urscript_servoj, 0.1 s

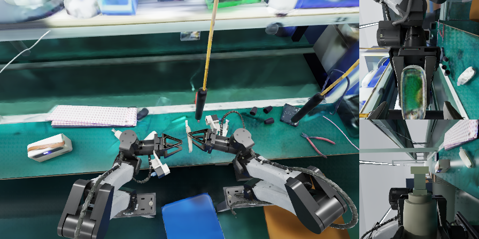R joints 26 66 10 55 -45 91, 207 -14 204, 31 95 -1, -2 0 -100, 34. L joints -15 69 12 56 75 90, 177 34 202, 0 -100 -1, -2 1 -100, 57. Camera -87 49 895, 47 -3 -88, -7 -100 0
servoj([0.4620, 1.1456, 0.1759, 0.9563, -0.7936, 1.5853]) # right
rq_move(162) # right
servoj([-0.2618, 1.2081, 0.2050, 0.9824, 1.3072, 1.5690]) # left
rq_move(98) # left

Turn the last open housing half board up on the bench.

servoj([0.4608, 1.1449, 0.1816, 0.9444, -0.7974, 1.5807]) # right
rq_move(171) # right
servoj([-0.3364, 1.2356, 0.2170, 1.0022, 1.2282, 1.5642]) # left
